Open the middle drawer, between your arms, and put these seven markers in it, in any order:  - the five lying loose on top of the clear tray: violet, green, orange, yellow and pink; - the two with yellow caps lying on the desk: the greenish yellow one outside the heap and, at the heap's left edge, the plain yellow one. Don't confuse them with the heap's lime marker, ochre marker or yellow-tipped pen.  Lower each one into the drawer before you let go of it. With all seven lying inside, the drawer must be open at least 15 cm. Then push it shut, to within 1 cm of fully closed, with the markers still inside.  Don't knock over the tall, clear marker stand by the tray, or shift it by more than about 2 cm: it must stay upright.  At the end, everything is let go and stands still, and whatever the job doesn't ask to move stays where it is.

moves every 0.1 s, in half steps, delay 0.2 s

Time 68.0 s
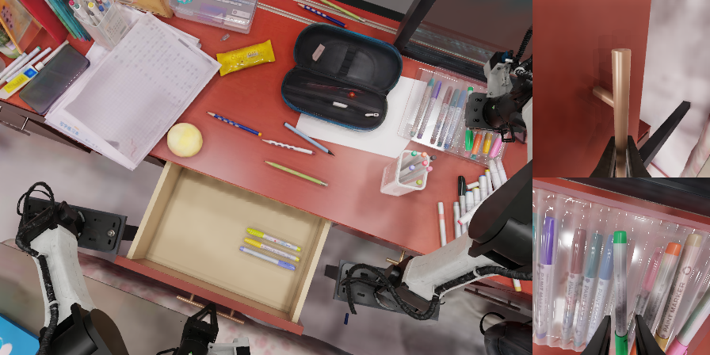C580 R607708319501598520599501489022 L472741220521572566474569432009

R496516499
R495516497
R495516497
R495516497
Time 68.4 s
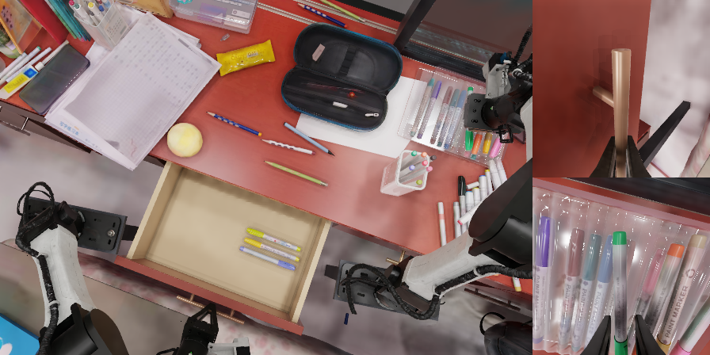C580 R607709319502598521599501489022 L472741220521572566474569432009

R495514497
R496508499
R499504502
hold
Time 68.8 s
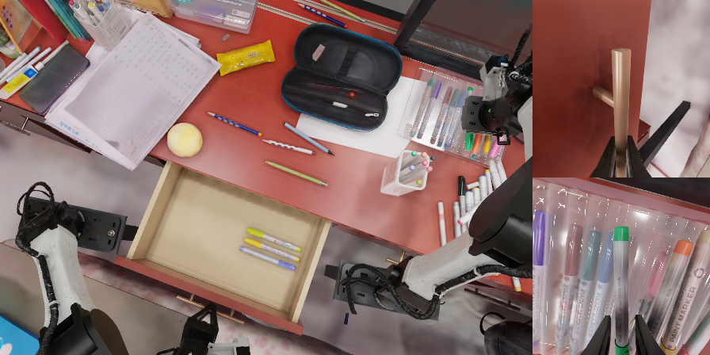C580 R607711318501598520599501489022 L472741220521572566474569432009

hold
hold
hold
hold
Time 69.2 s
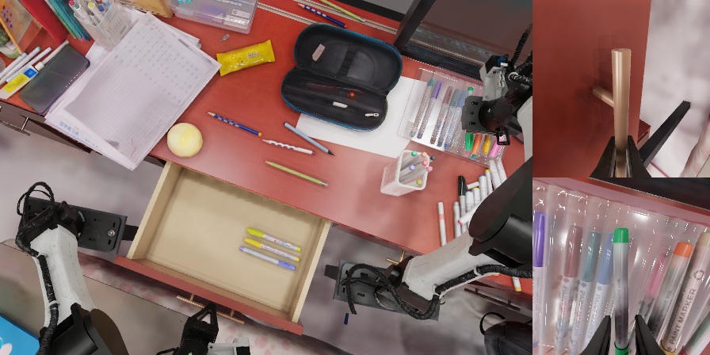C580 R607711319502598521599501490022 L472741220521572566474569432009

hold
R498502499498500500478
R498502499498500500478
R499502496498500500490
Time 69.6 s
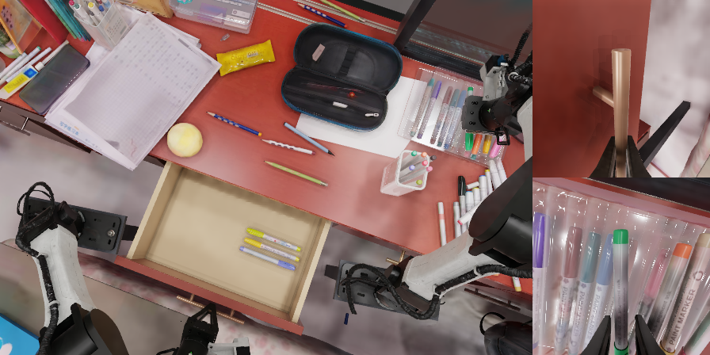C580 R607711319501598521599501490011 L472741220521572566474569432009

R501502496498502500490
R499502496498502500490
R499472496
R499442496
R488394495500498500490
R477350491501496498490
R447330479503488497490
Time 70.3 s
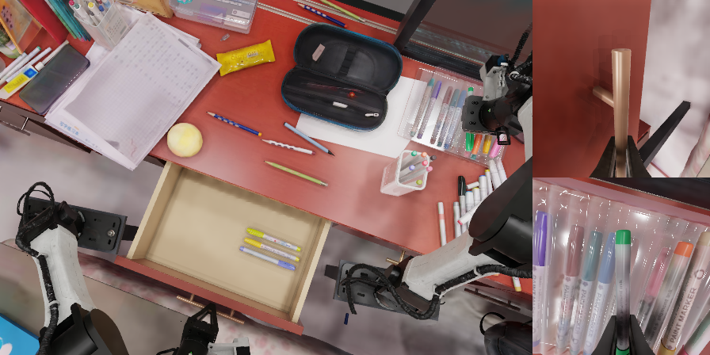C580 R607709318500598519599502490011 L472741220521572566474569432009

R448362476503488497490
R424374460500484498490
R420404454498480500490
R413410452498476500490
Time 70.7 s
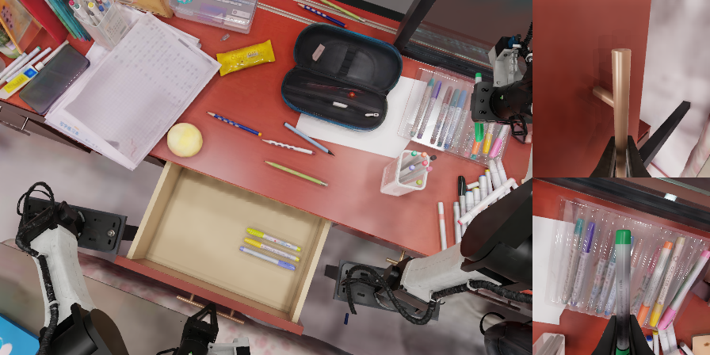C580 R599690317500598521600501496011 L472741220521572566474569432009

R416410454501474498490
R415420450501474498490
R413430444502472500490
R412438440500472500490
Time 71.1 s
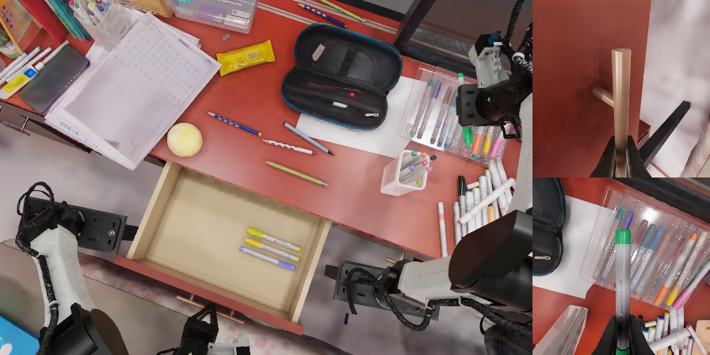C580 R588682314498598521600501508011 L472741220521572566474569432009

R413446436500472500490
R413450436500472500490
R415454433498472500490
R416460431498472500490
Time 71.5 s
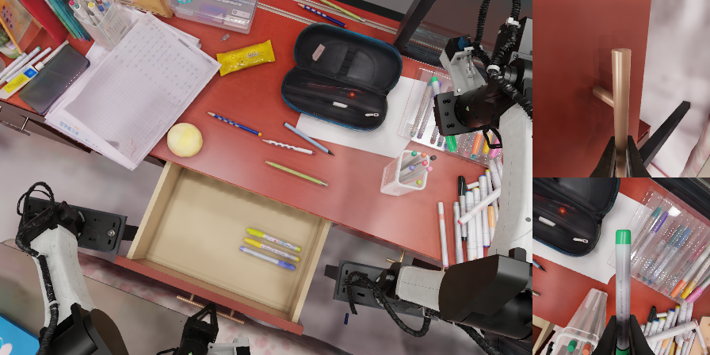C580 R575676308495598521597500523011 L472741220521572566474569432009

R418466428500472500490
R419470426500474500490
R421474425500474500490
R425478426500476500490
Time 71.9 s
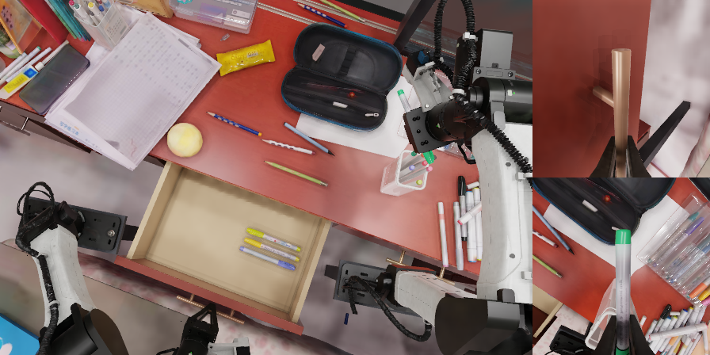C580 R561673300492598519592500539011 L472741220521572566474569432009

R429484425500478500490
R433490424500480500490
R437494423502482500490
R439496425502482500490
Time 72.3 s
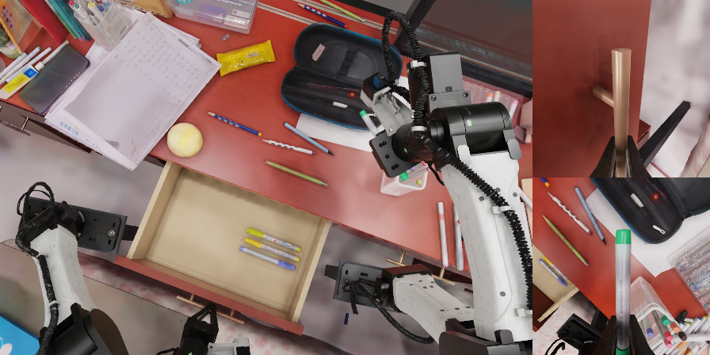C580 R547673291488598517584501555011 L472741220521572566474569432009

R444502428502484500490
R446506433504484499490
R449510437506484499490
R450512443508484500490
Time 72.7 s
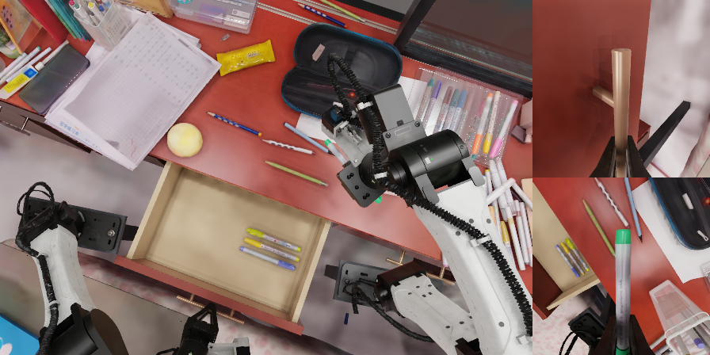C580 R534677278485598511573503569011 L472741220521572566474569432009

R450514449511484501490
R449516455511486503490
R448520458512486505490
R446522460512486507490
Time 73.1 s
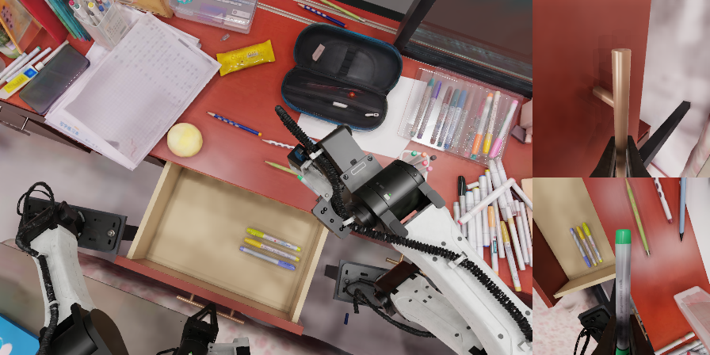C580 R526682268486599507562503578011 L472741220521572566474569432009

R446524460515486509490
R445526463515484511490
R445528463513484511490
R443528465511486512490
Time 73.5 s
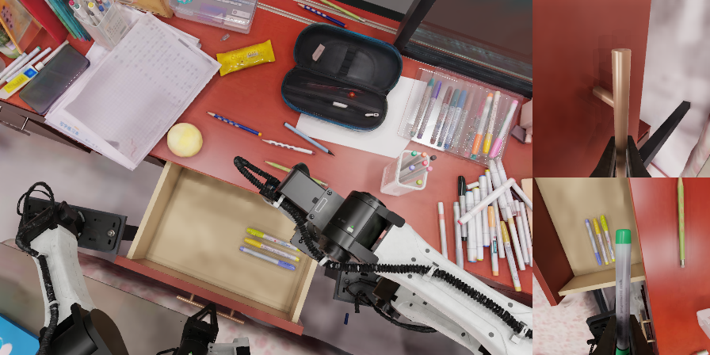C580 R518689258487599505550503586011 L472741220521572566474569432009

R442532465511488512490
R439536464511490510490
R439538464509492510490
R440542466509496512490
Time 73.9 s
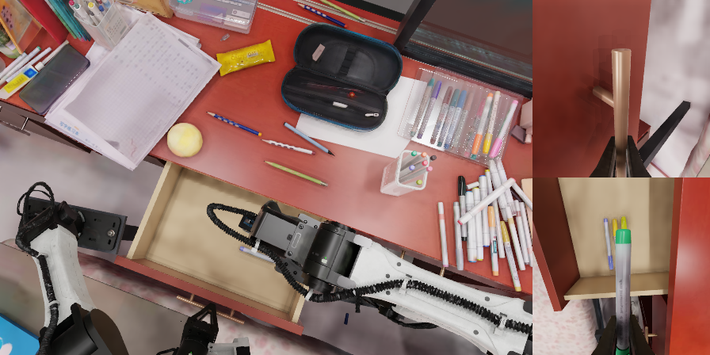C580 R511697249486599504539502592011 L472741220521572566474569432009

R441546470510498514490
R441548472510500514490
R448556482508502514490
R455562493508506514490
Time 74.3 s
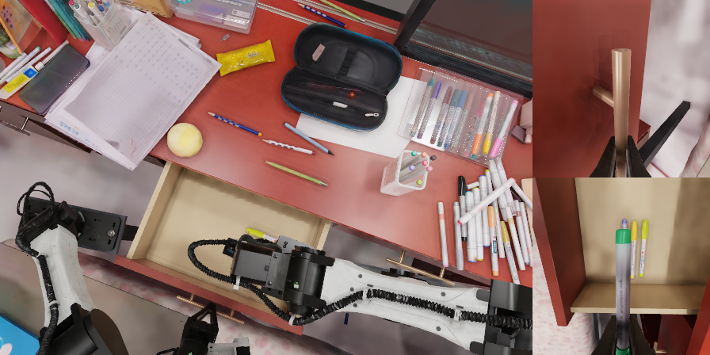C580 R505708241486599503532501595011 L472741220521572566474569432009

R461568500508508514490
R462568506508506516490
R463568508507506519490
R461568510507504519490
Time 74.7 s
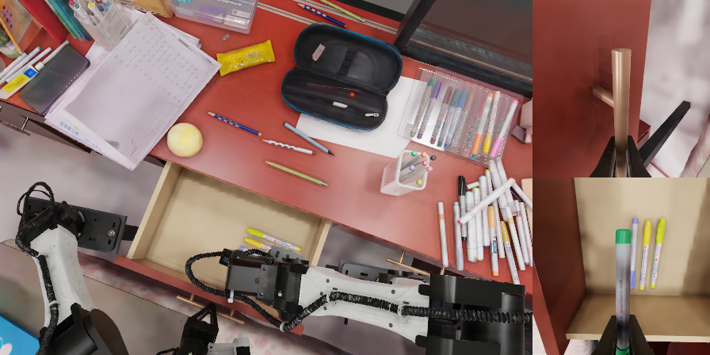C580 R504722238488599503532501595011 L472741220521572566474569432009

R461568510507504519490
R457566511507504519490
R457558511507504519490
R455542511507504519490
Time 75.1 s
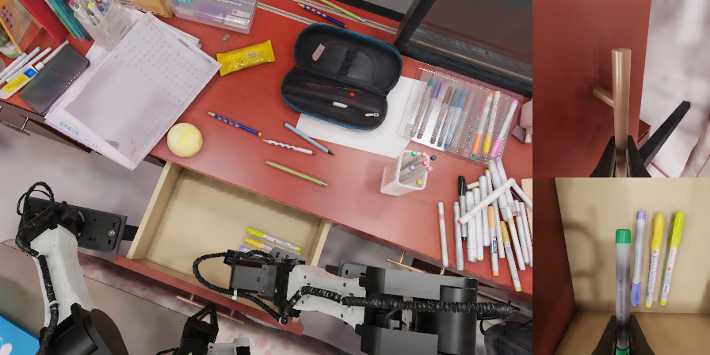C580 R505736238488599503532501595011 L472741220521572566474569432009

R457530511507504519490
R459524510507504519490
R468520510508504514490
R473516509507504513490
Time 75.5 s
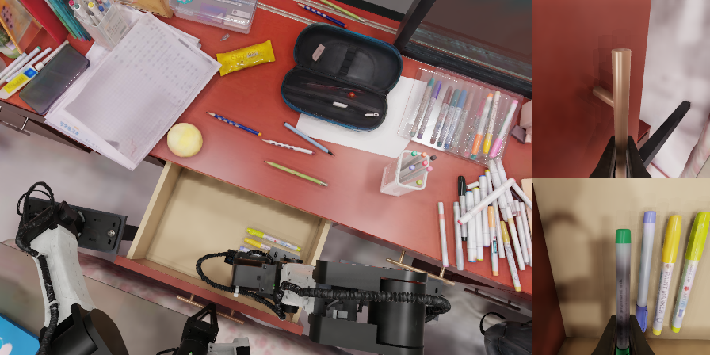C580 R503745238485599504532501595011 L472741220521572566474569432009

R473512509507504511490
R475510508507504511490
R477508508506504509490
R479508507506504509490
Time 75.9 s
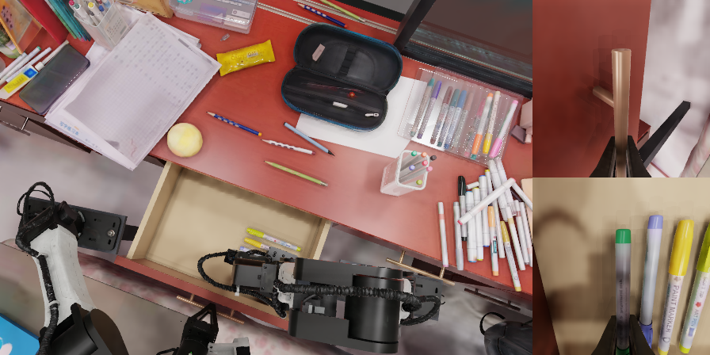C580 R502749238484599504533502594011 L472741220521572566474569432009

R480508509506502509490
R482504509506502509490
R482496509506502507490
R486494508505502505490
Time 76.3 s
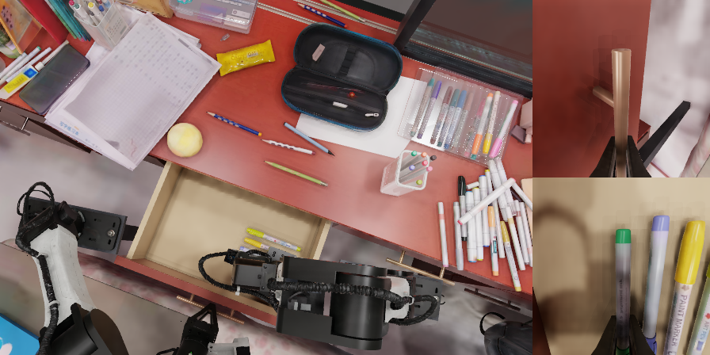C580 R501751238482598504533502594011 L472741220521572566474569432009

R487494507505502505490
R487494507505502505490
R487494507505502505490
R489494507505502503490
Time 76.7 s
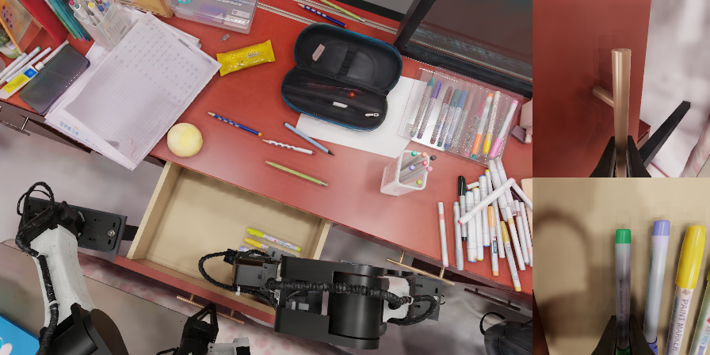C580 R501751239482598505533502594011 L472741220521572566474569432009

R491494504
R490494502
R490494501
R490496501
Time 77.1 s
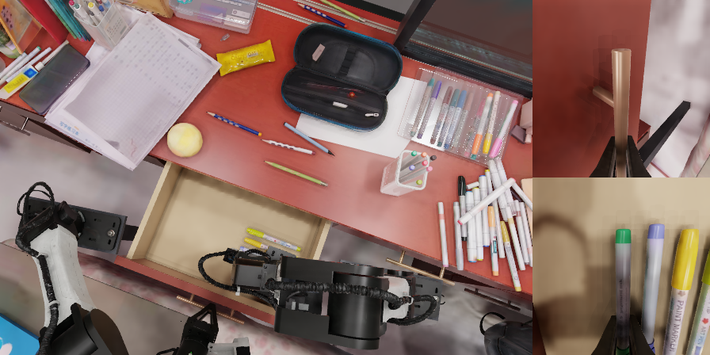C580 R501751239481598506533500594011 L472741220521572566474569432009

R492496500
R492496500
R492496500
R494496500
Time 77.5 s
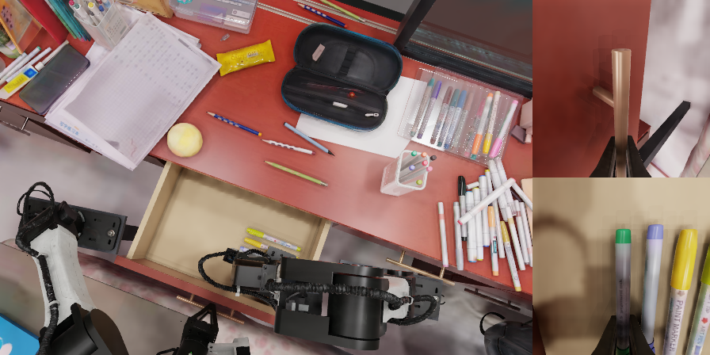C580 R501751239481598507534500594011 L472741220521572566474569432009

R496496501
hold
hold
R498496500500500502514
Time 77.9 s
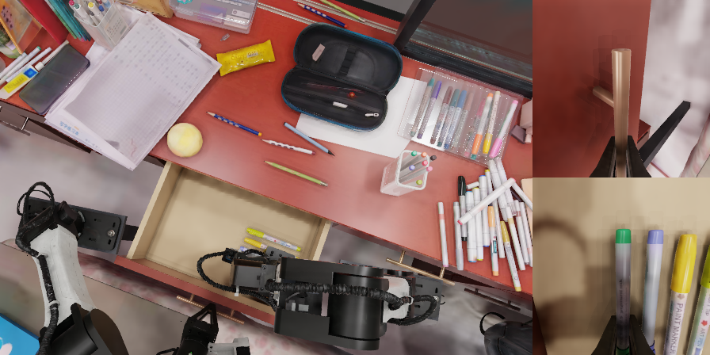C580 R500751239481598507534500594011 L472741220521572566474569432009

R498496500500500502508
R500478500500500500506
R502460500
R506416499
R514384498
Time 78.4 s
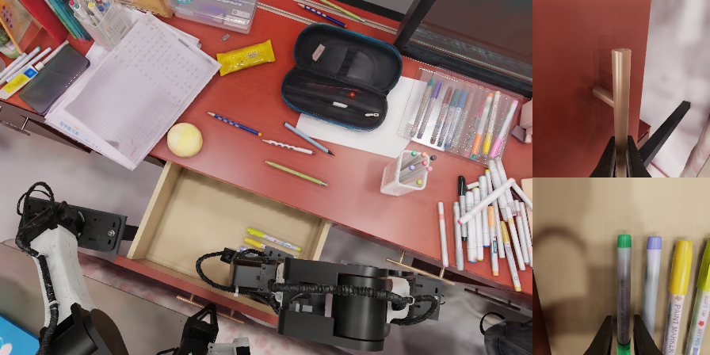C580 R498748240477597507534501594019 L472741220521572566474569432009

R525364502499500490500
R540364504498500484500
R566376514498500476500
R585384524497500472500
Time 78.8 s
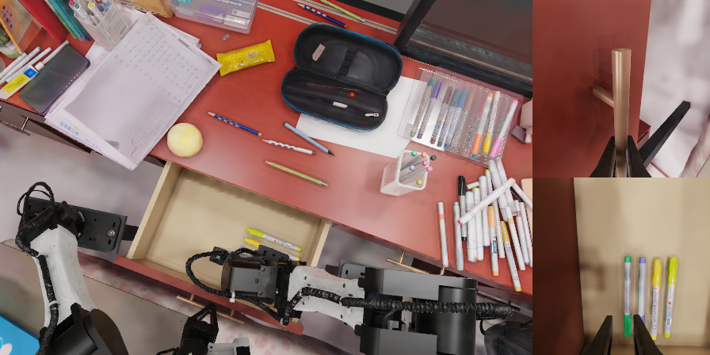C580 R492724240468594508534503594019 L472741220521572566474569432009

R598392545497506472500
R605396554495510474500
R612408564492520475500
R614418566490526478500
